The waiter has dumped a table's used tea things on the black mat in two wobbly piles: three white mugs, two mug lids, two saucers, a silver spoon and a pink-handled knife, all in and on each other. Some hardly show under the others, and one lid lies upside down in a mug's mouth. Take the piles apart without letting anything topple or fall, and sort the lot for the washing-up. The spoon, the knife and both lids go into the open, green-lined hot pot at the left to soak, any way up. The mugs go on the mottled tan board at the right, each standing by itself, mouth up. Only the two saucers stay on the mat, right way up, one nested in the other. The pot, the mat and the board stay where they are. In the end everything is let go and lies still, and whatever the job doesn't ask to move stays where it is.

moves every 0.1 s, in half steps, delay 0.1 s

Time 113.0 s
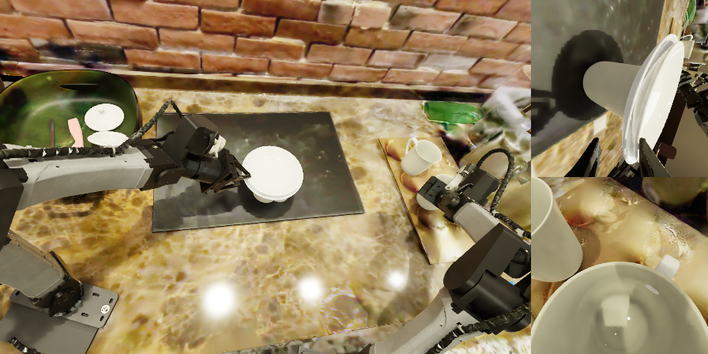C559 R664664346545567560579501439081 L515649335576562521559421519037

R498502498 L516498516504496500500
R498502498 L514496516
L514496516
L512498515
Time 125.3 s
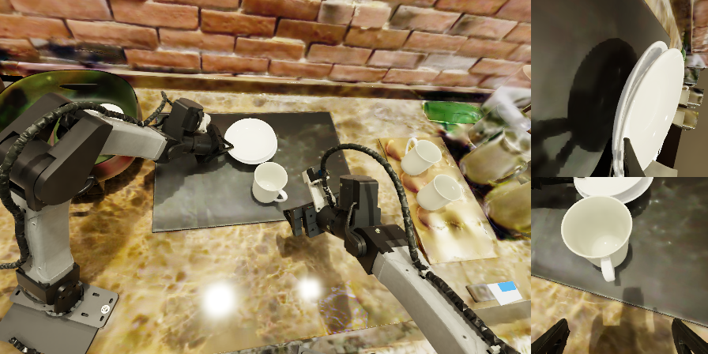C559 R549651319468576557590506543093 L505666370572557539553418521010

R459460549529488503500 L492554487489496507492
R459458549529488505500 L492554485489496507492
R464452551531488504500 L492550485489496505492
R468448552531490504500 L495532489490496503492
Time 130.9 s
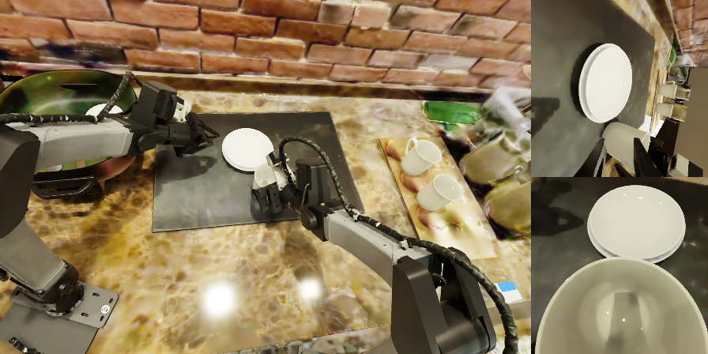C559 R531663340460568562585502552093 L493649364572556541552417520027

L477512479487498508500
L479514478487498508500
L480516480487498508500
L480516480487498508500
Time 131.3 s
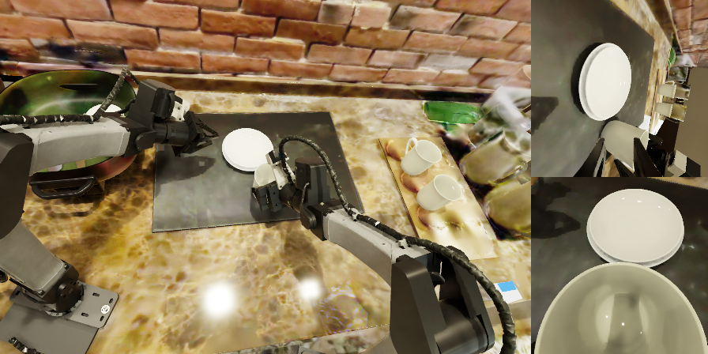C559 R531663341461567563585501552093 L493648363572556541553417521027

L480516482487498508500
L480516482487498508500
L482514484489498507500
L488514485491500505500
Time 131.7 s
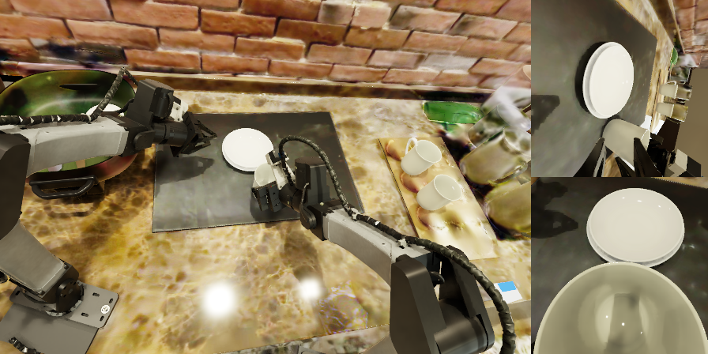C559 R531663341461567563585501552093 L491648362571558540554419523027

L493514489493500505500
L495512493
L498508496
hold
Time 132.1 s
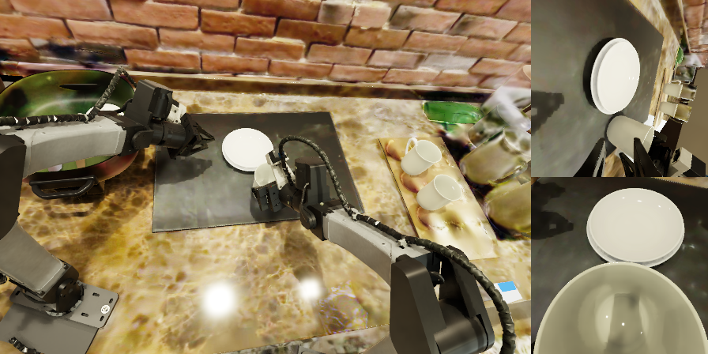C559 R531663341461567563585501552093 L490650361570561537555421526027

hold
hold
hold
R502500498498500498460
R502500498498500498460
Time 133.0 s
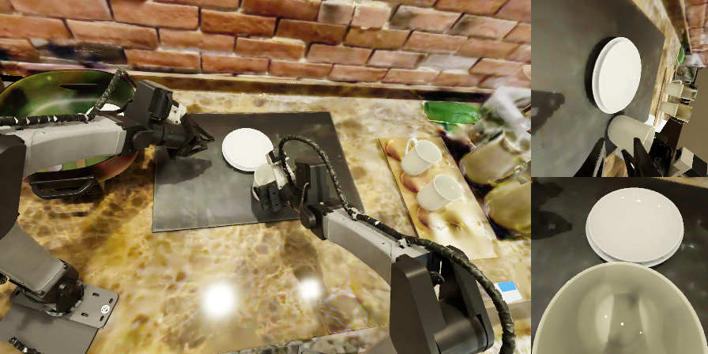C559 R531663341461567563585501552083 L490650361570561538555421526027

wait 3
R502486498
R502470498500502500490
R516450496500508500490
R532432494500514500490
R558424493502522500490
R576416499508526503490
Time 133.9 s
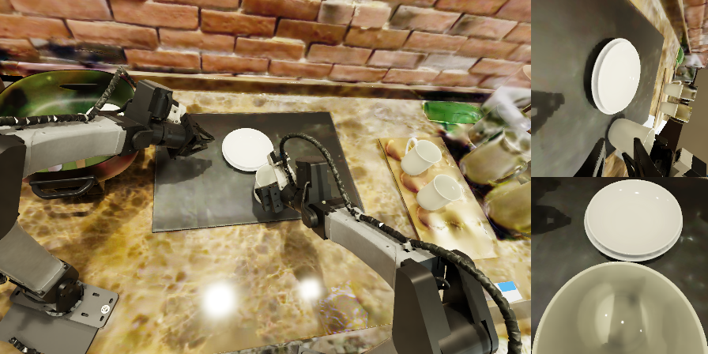C559 R533662339464571560587502550083 L490650361570561538555421525027

R583414506513528505490
R589424506515528504490
R588442498512526503490
R590456491510526503490
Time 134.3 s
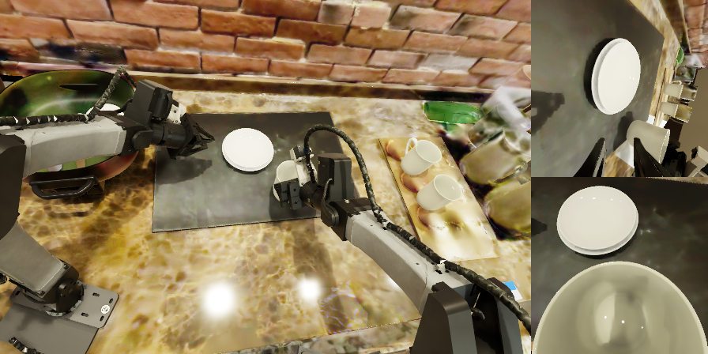C559 R546655338473571565593501537083 L490650361570561538555421525027

R562460495510518503490
R562456497512518503490
R568452500514520502490
R576452497516522502490
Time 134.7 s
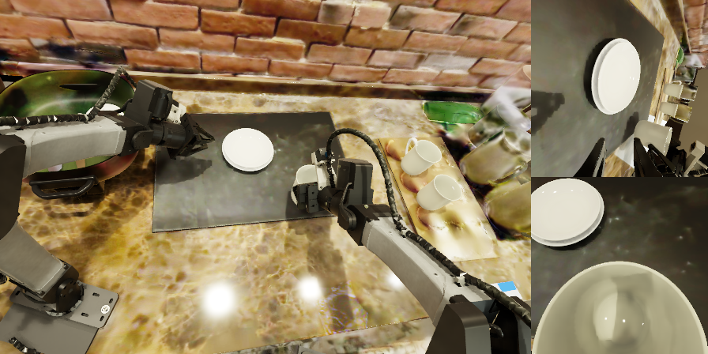C559 R558655336481573566596501526083 L490650361570561538555421525027

R586452498516524502490
R590452497516526502490
R580452499514522502490
R580454497514522500490
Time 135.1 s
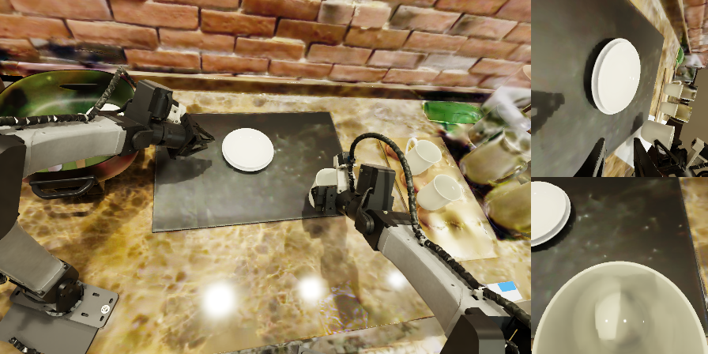C559 R573654334491572568599501512083 L490650361570561538555421525027

R582456496514522500490
R576458495516520500490
R580458495516522498490
R580456495516522498490
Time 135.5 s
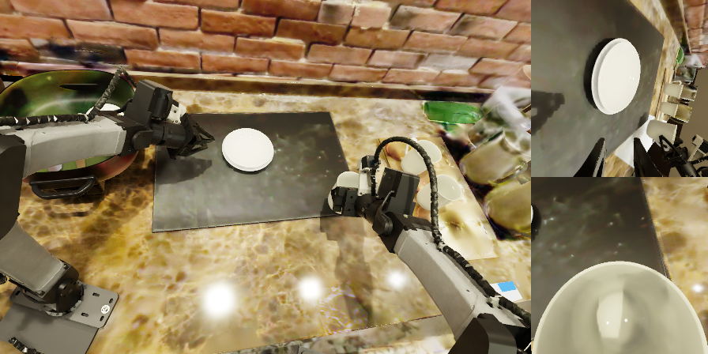C559 R585653332499573569600501501083 L490650361570561538555421525027

R574454499516520498490
R580452499516520498490
R584452498516522496490
R579450501518520496490
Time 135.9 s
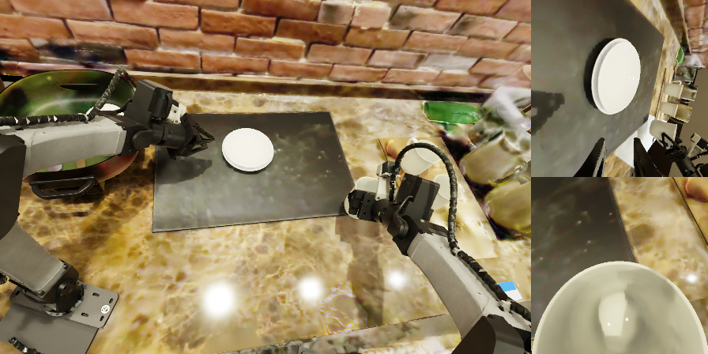C559 R597654330507573568599501489083 L490650361570561538555421525027

R581448503518520496490
R587448506517520494490
R586448508517520494490
R592448509517522494490
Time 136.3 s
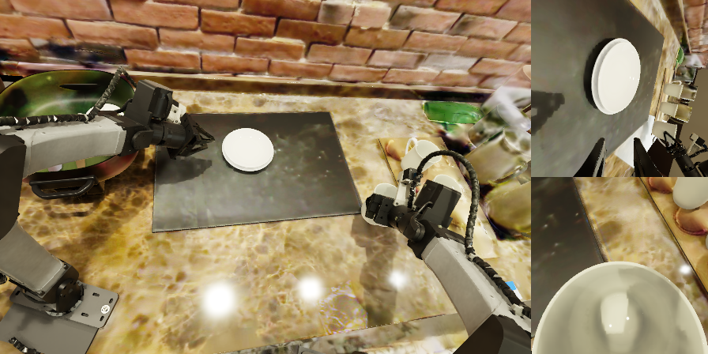C559 R609653326515573566597501477083 L490650361570561538555421525027

R594454509515522494490
R595458507515522494490
R599460504513524494490
R601460502513524492490
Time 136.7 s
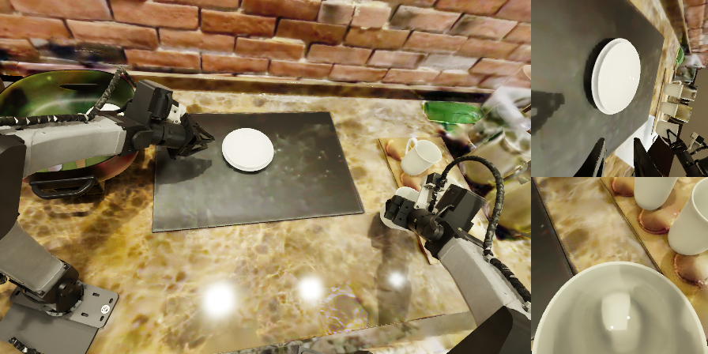C559 R622653324523573564594501465083 L490650361570561538555421525027

R603458504515524492490
R577458507515518492490
R577460507515518490490
R585460506515520490490
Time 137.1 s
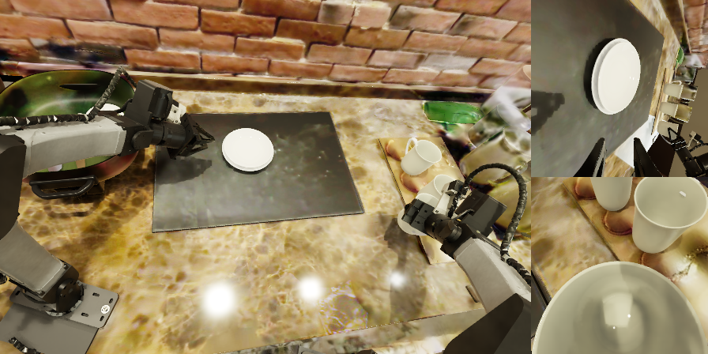C559 R635654321531573561589501454083 L490650361570561538555421525027

R601458504515524490490
R586456508515520488490
R587458504517520488490
R589462502515522488490
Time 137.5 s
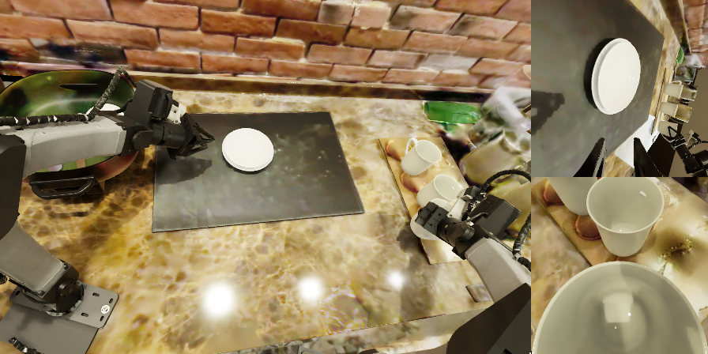C559 R647655318538574556582500443083 L490650361570561538555421525027

R603468502517524488490
R588462508516518486490
R583470504516520484490
R573474507516518484490
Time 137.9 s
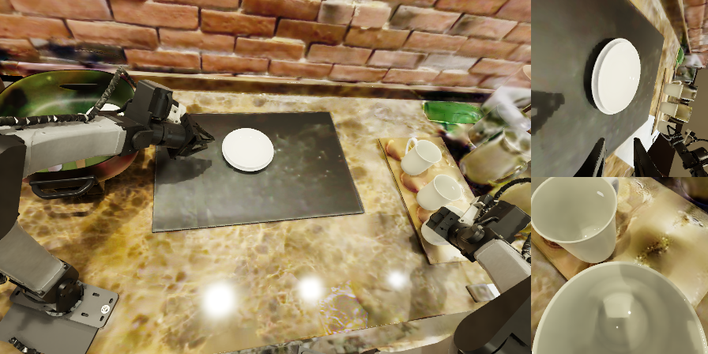C559 R656658315542575552577501436083 L490650361570561538555421525027

R574478513516518484490
R570478514516516484490
R560464515516512484490
R550466514516510484490
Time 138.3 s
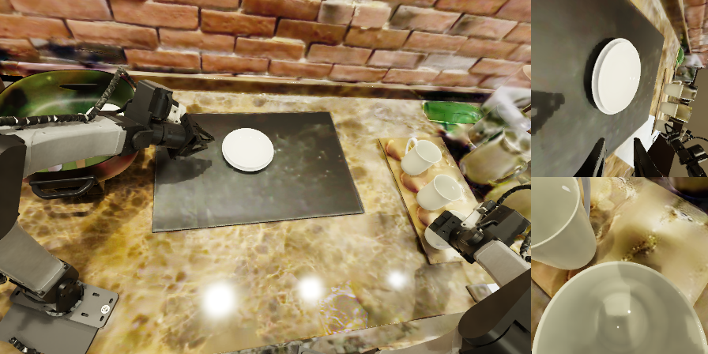C559 R661662315545574549573501432083 L490650361570561538555421525027

R540474513514508486490
R534478516512508486490
R530484513512508486490
R527490511511506489490
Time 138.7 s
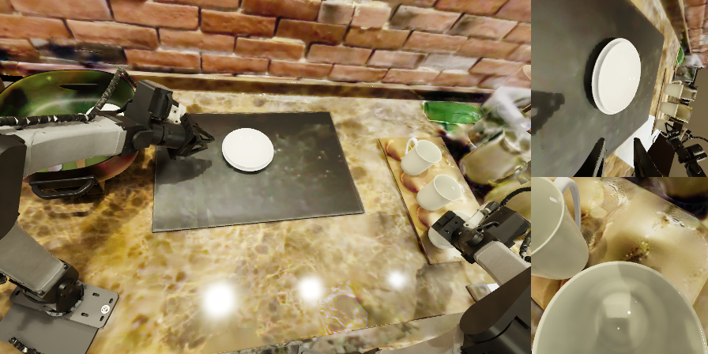C559 R664663315549572550571501429083 L490650361570561538555421525027

R525496507509506489490
R521500504507506491490
R518502502507506493490
R516502498505506495490
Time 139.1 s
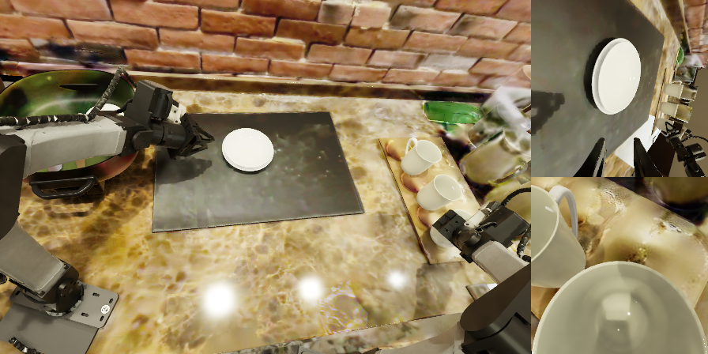C559 R666663316551570550570501429083 L490650361570561538555421525027

R514500498504504496490
R510500499504504496490
R510500499504504496490
R512500497504504496490
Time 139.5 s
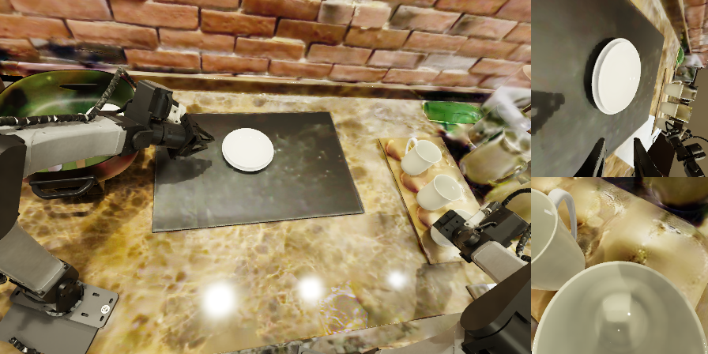C559 R666663316551569551570501428083 L490650361570561538555421525027

R510500497
R506500499
R504500498
R504500498
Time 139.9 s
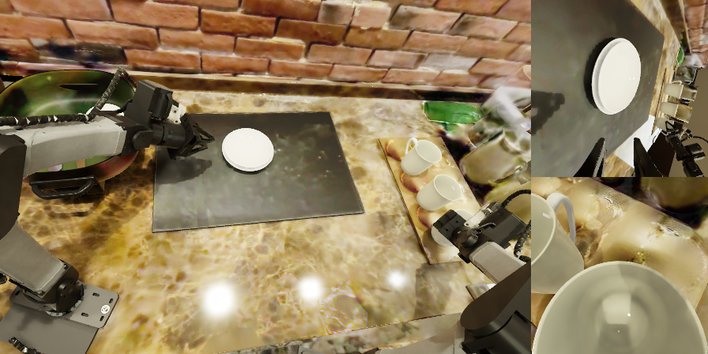C559 R667663317553568551569501428083 L490650361570561538555421525027

hold
hold
R502500498498500500514
R500500498498500500512
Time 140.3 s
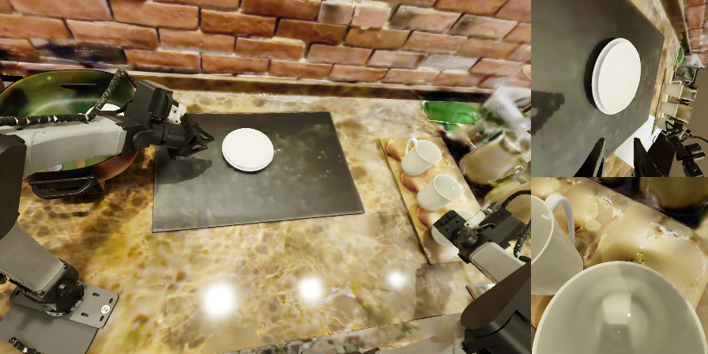C559 R667663317553567551569501427083 L490650361570561538555421526027

R493490491498500500511
R480482486
R467468476
R456448467
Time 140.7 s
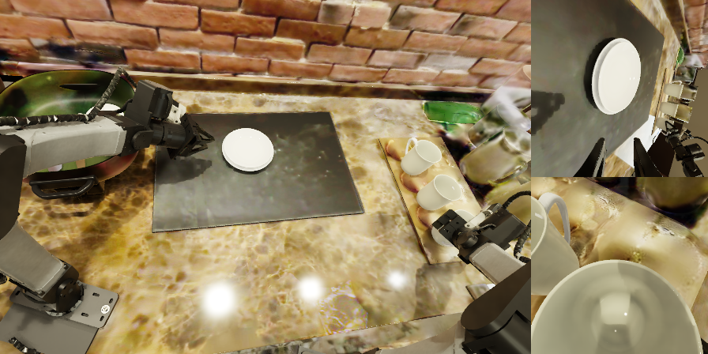C559 R666664315554568550568500427093 L490650361570561538555421526027

R449428462
R447422460
R442432456
R440446453496498504500
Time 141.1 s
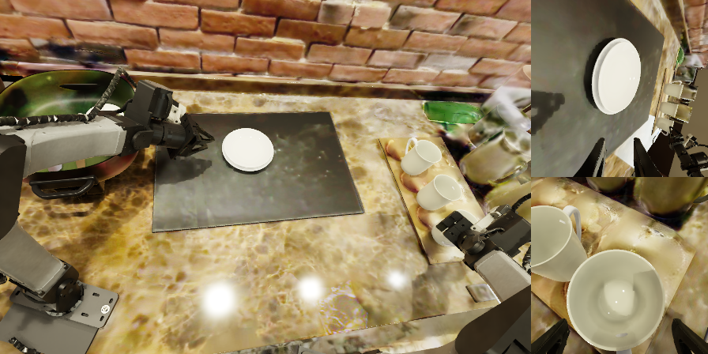C559 R661652310556565552568500426093 L490650361570561538555421526027

R451470463495498507500
R463488476495498509500
R474502487495496509500
R479508490495496509500
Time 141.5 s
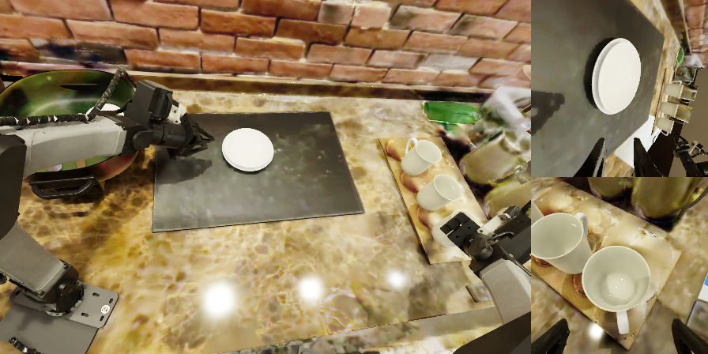C559 R657647306556565551568500426093 L490650361570561538555421526027

R481504492497496506500
R481502494497496506500
R483500496
R488496497
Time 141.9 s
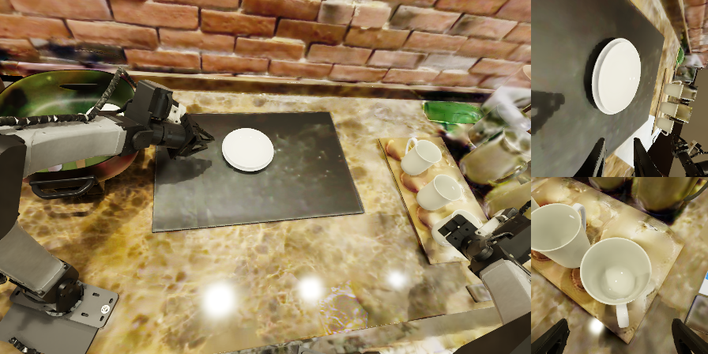C559 R656649305554568550568500426093 L490650361570561538555421526027

R492494499
R496496502
hold
hold
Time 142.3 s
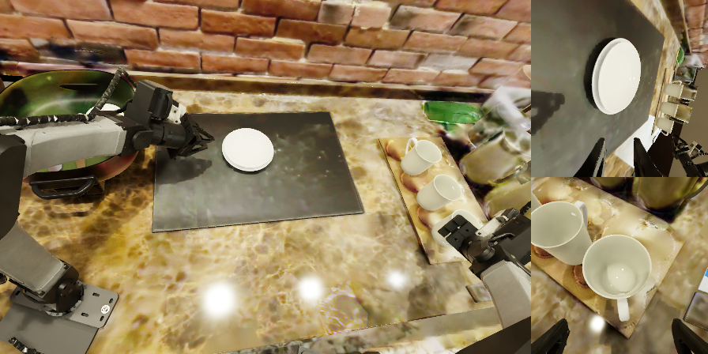C559 R655648305554568550568500427093 L490650361570561538555421526027

hold
hold
hold
hold
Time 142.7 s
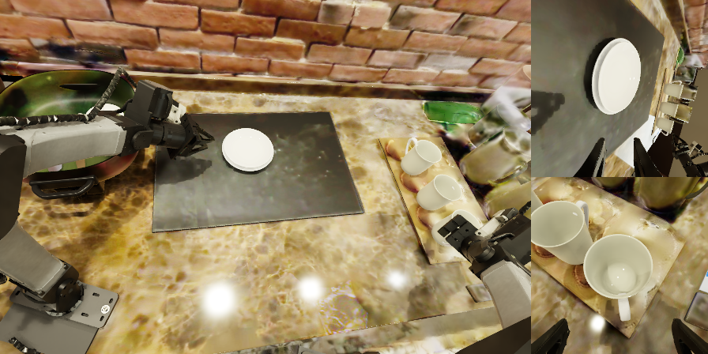C559 R655648305553568550568500427093 L490650361570561538555421526027

hold
hold
hold
hold
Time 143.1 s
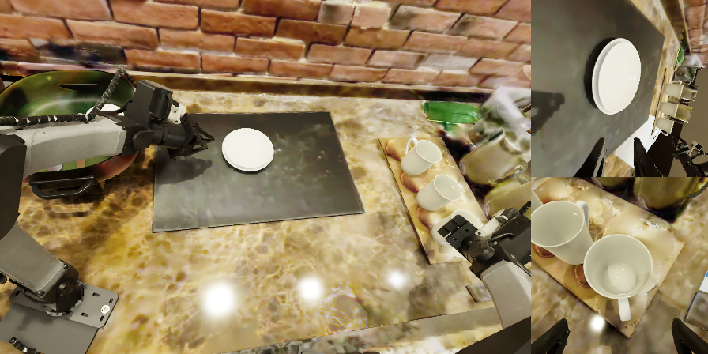C559 R655648305553568550568500427093 L490650361570561538555421526027

hold
hold
hold
hold
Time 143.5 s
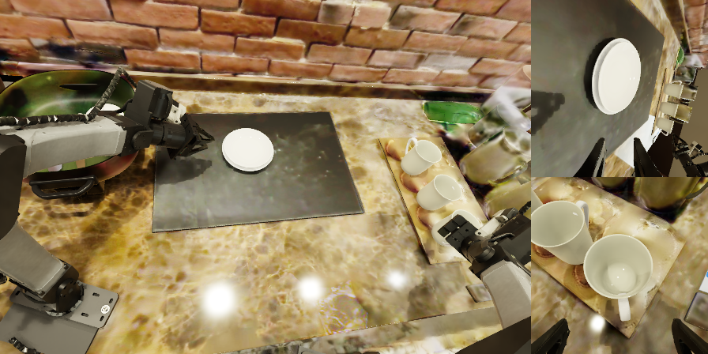C559 R655648305553568550568500427093 L490650361570561538555421526027

done
